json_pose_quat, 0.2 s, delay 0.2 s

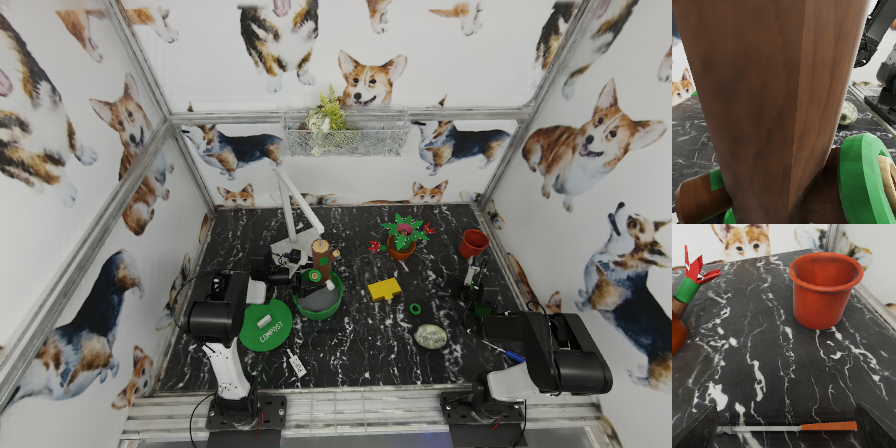R 353 -351 68, 87 -19 -46, -23 -97 -3, 95. L 336 111 136, 8 -100 -6, -100 -8 1, 76. Camera -129 70 893, 66 -1 -75, -2 -100 -1
{"right": {"position": [0.353, -0.351, 0.068], "rotation": [0.045, 0.849, -0.108, 0.516], "gripper": 0.095}, "left": {"position": [0.336, 0.111, 0.136], "rotation": [0.469, 0.537, -0.491, 0.501], "gripper": 0.076}}

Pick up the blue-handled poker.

{"left": {"position": [0.340, 0.113, 0.133], "rotation": [0.454, 0.548, -0.483, 0.510], "gripper": 0.075}}
